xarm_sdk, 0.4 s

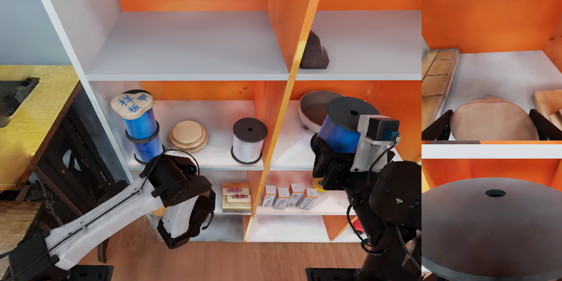R 217 -253 496, 99 0 -13, 0 -100 -1, 75. L 352 50 77, 93 -5 -37, -5 -100 -1, 88. Camera -93 -10 862, 65 2 -76, 1 -100 -1
right.set_servo_cartesian([216.9, -252.8, 496.3, -176.2, -82.2, -3.7])
right.set_gripper_position(675)
left.set_servo_cartesian([351.6, 49.9, 77.1, -178.1, -68.5, -4.9])
left.set_gripper_position(787)

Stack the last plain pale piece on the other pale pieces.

right.set_servo_cartesian([216.9, -252.9, 496.1, -176.6, -82.2, -3.3])
right.set_gripper_position(307)
left.set_servo_cartesian([351.0, 52.2, 70.9, -177.6, -68.3, -5.6])
left.set_gripper_position(416)
